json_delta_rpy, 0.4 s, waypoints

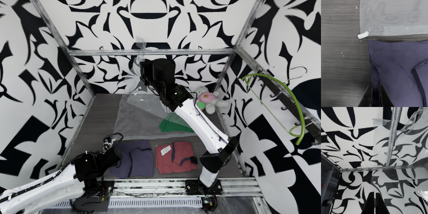R 432 18 509, 86 51 1, -3 7 -100, 1. L 158 224 88, 56 9 -83, 6 -100 -7, 9. Camera -54 -57 801, 63 -1 -78, -1 -100 0

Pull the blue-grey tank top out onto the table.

{"right": {"position": {"x": -0.1, "y": 0.0, "z": 0.2}, "grip": 0.00}, "left": {"position": {"x": 3.6, "y": 61.8, "z": -42.0}, "rotation": {"roll": 14.1, "pitch": -0.7, "yaw": -2.4}, "grip": 0.00}}
